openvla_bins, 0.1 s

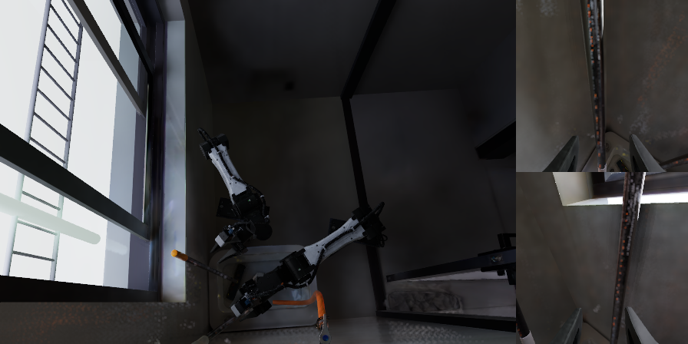R -135 278 1218, -75 66 -8, -64 -68 36, 39. L -61 427 1119, -72 66 21, -60 -75 28, 47. Camera 2117, 0 -34 -94

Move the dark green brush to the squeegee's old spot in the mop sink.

128 128 128 128 128 128 106 128 127 128 128 128 128 128
